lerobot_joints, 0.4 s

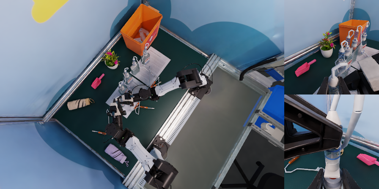R joints 53 128 77 49 6 0, 393 178 159, 69 73 -5, 73 -69 1, 27. L joints 1 81 41 29 47 9, 390 185 229, 68 -72 -14, -73 -68 -1, 17. Camera 211 167 941, 11 -14 -98, -80 -60 0
{"right_j1.pos": 52.6, "right_j2.pos": 128.4, "right_j3.pos": 76.6, "right_j4.pos": 49.4, "right_j5.pos": 5.6, "right_j6.pos": -0.4, "right_grip.pos": 29, "left_j1.pos": 0.6, "left_j2.pos": 81.4, "left_j3.pos": 40.7, "left_j4.pos": 29.5, "left_j5.pos": 46.8, "left_j6.pos": 8.8, "left_grip.pos": 19}

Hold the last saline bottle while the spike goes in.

{"right_j1.pos": 52.6, "right_j2.pos": 128.4, "right_j3.pos": 76.6, "right_j4.pos": 49.4, "right_j5.pos": 5.4, "right_j6.pos": -0.5, "right_grip.pos": 21, "left_j1.pos": 0.5, "left_j2.pos": 82.8, "left_j3.pos": 39.4, "left_j4.pos": 29.8, "left_j5.pos": 46.4, "left_j6.pos": 8.3, "left_grip.pos": 0}
